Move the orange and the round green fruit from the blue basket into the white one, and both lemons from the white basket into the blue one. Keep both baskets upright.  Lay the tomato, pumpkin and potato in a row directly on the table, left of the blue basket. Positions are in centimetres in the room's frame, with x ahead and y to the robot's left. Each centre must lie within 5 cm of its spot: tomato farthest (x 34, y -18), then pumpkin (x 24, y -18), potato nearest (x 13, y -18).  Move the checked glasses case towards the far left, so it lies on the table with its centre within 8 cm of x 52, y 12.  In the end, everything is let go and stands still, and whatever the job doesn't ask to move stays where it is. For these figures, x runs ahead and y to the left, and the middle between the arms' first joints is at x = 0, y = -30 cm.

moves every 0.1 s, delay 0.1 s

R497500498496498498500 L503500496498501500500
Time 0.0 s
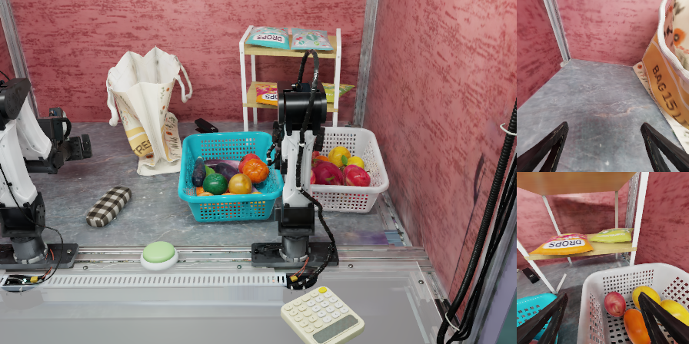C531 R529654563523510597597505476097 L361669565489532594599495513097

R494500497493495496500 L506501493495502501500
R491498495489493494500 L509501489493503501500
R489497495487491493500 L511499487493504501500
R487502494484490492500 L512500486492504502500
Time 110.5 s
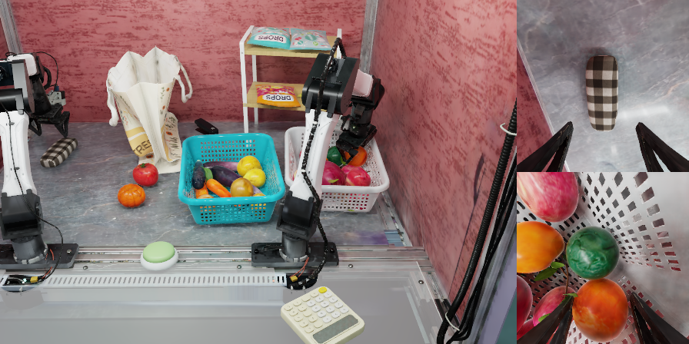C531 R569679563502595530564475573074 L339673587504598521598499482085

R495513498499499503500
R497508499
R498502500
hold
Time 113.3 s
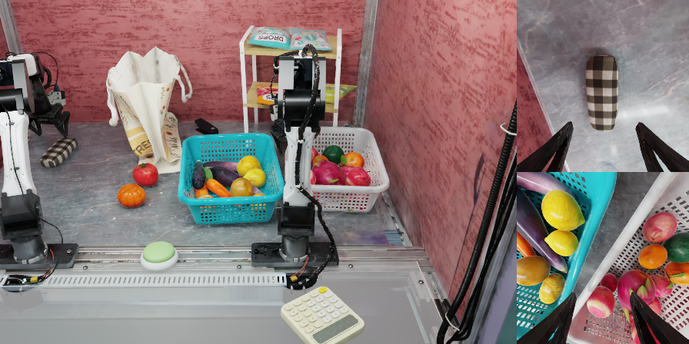C531 R520662539496599514588497547074 L339673587504598521598499482085

R478493479498511500500
R477494478498512500500
R471494475497513499500
R467494474497512500500
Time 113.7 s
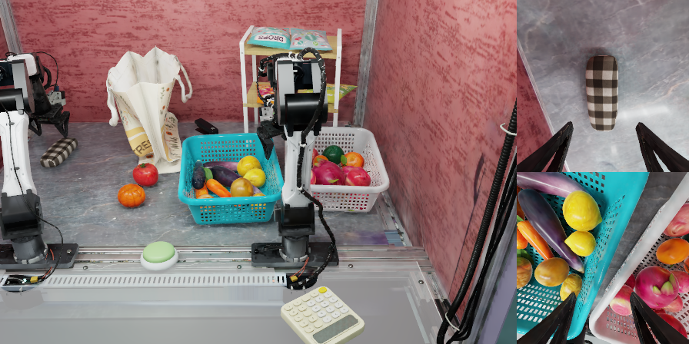C531 R510662534495599512591500541074 L339673587504598521598499482085

R470494475497514500500
R472495475497515500500
R473494476497515499500
R473494476497514499500
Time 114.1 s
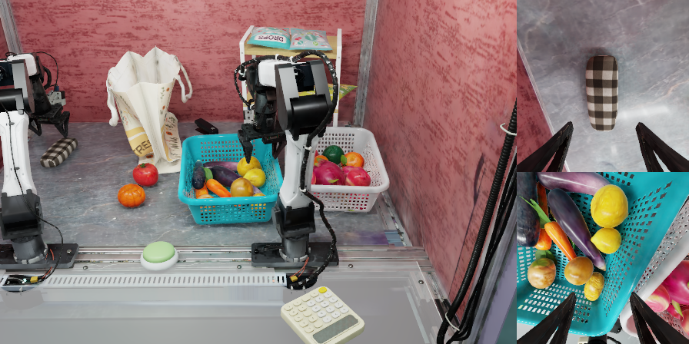C531 R498661527494599508594503535074 L339673587504598521598499482085

R473494477498514499500
R473494477498514500500
R473494478498514500500
R473494479498515500500
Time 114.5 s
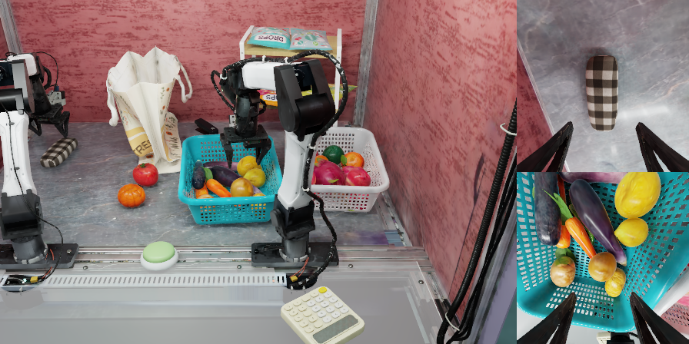C531 R487662521493600505596505527074 L339673587504598521598499482085

R471494479498515500500
R469494480498514501500
R468497482498514501500
R470499485499514501500
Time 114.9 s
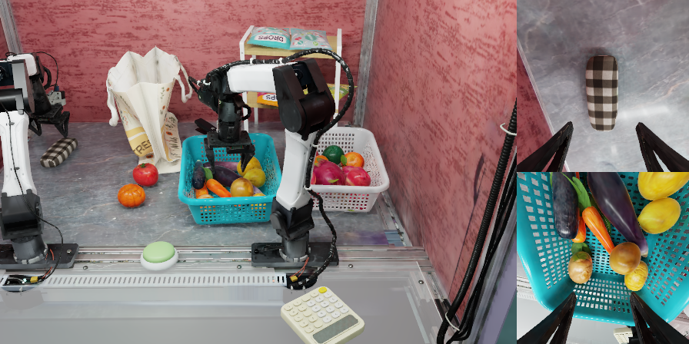C531 R476662513493600502598506519074 L339673587504598521598499482085

R475499489499513501500
R481503494500513502500
R486505498501512503500
R489506500501510503500
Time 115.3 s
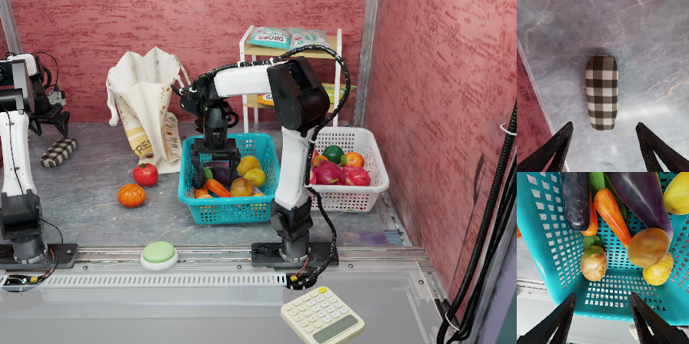C531 R469664509493600499599507509074 L339673587504598521598499482085

R492509498500508501500
R494508498500506501500
R494507498501505501500
R495506499501505501500
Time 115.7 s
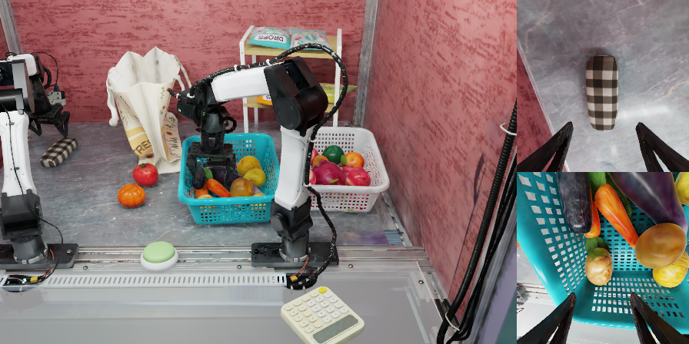C531 R467667508491600498600509502074 L339673587504598521598499482085

R495505499501504501500
R495505499501504500500
R497503499
R498501500
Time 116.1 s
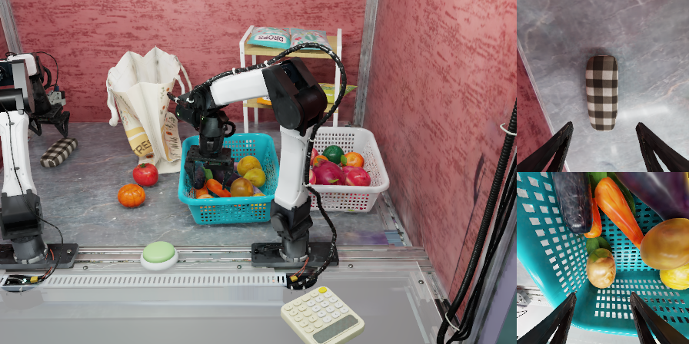C531 R465669507490599498599510499074 L339673587504598521598499482085

hold
hold
hold
hold
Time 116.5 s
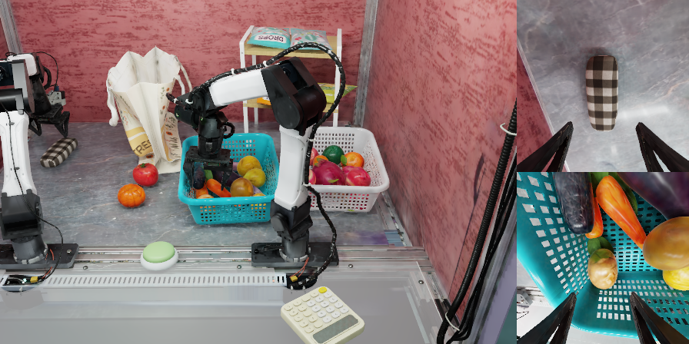C531 R465670507489599498599511498074 L339673587504598521598499482085

R502506501502495501500
R502514502502490503500
R502526502502490503500
R499532504503493504500
